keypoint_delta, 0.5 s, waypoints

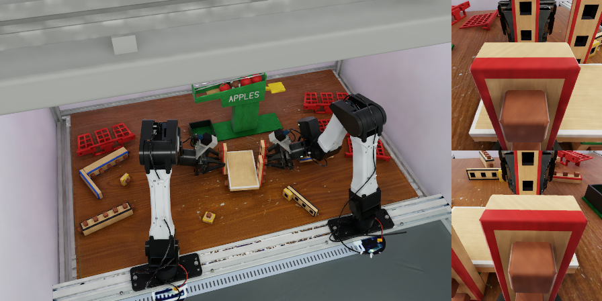R 146 1117 974, -95 29 -9, -9 0 100, 31. L -2 1108 957, 96 26 10, 11 -1 -99, 31. Camera 1164, 1 74 67, 100 -1 0

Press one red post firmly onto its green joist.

R493499498497501530503500468 L500500500497500531504499470
